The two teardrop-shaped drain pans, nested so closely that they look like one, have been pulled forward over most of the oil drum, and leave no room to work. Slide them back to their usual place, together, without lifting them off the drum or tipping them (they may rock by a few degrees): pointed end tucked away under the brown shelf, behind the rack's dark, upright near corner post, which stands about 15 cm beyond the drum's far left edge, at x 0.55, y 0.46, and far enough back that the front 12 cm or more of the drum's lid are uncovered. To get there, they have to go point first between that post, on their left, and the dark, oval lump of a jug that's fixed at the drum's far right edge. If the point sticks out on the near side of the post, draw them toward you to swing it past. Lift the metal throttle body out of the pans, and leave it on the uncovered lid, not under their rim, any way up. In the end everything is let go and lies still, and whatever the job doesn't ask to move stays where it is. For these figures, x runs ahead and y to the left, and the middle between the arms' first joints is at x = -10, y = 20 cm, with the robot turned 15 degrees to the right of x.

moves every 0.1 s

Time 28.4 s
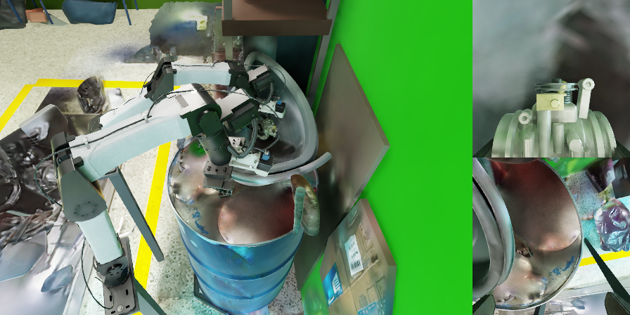C550 R499645352525597506475512404091 L530692443544587479459499409077

L498503499500500501484
L499503500500500500492
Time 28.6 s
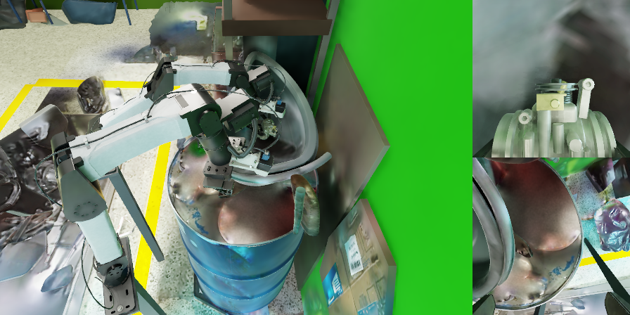C550 R499645352525597506475512404091 L530692443544587479459499409077

L499503500500500501492
L499503500500500501492
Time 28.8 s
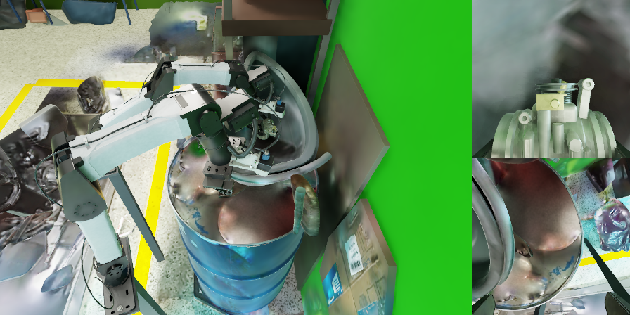C550 R499645352525597506475512404091 L530692443544587479459499409077

L499503500
L499502500
L499503500
L499502500
L499502500
L499503500
L499502500
L499502500
L499502500
L499502500
L499502500
L499502500
L499502500
L499502500
L499502500
L499502500
hold
hold
hold
L499502500
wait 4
L495482498
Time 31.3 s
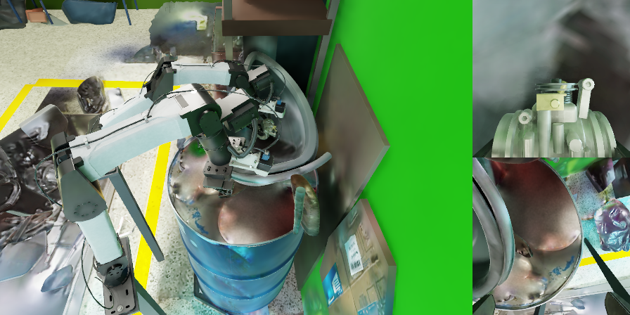C550 R499645352525597506475512404091 L530692443544587479459499409077

L491463496
L484443492
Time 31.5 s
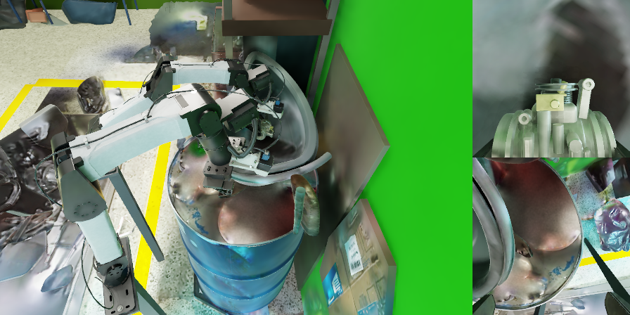C550 R499645352525597506475512404091 L526692442538590478460495409077

L485425491502499494490
L495428493502499490490
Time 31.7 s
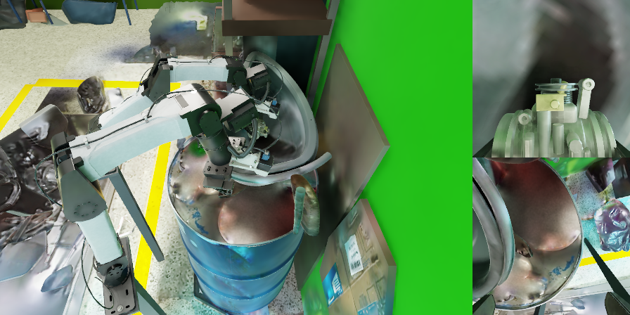C550 R499645352525597506475512404091 L521689441534592478460493408077

L491417488502498487490
L496429490502498487490
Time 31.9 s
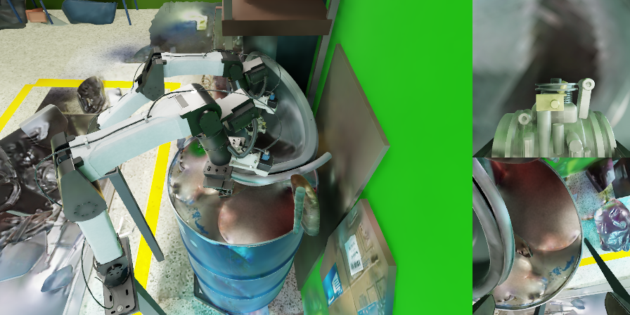C550 R499645352525597506475512404091 L518682440535591479461494408077

L485427485501497488490
L481434483501497488490
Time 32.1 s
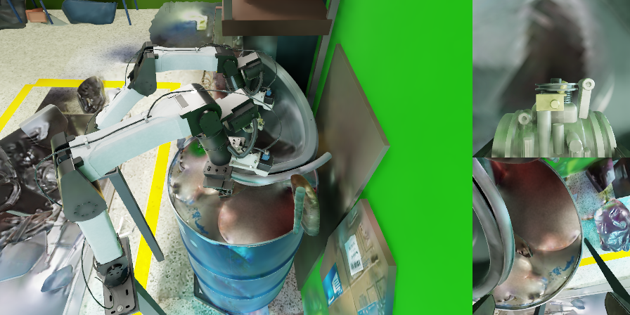C550 R499645352525597506475512404091 L516678438536591480462495408077

L474438481501496490490
L476439481501496488490
